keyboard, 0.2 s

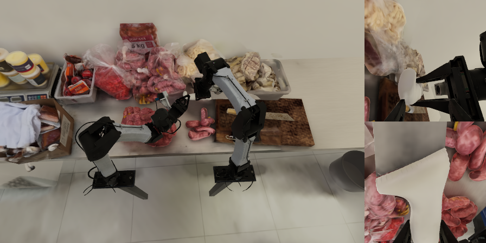R 71 704 546, -26 95 17, 13 20 -97, 34. L 15 679 510, 58 -6 81, 28 -92 -27, 53. Camera 915, -1 87 49, 100 1 0

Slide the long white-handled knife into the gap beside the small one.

R> w1 x34 L> w1
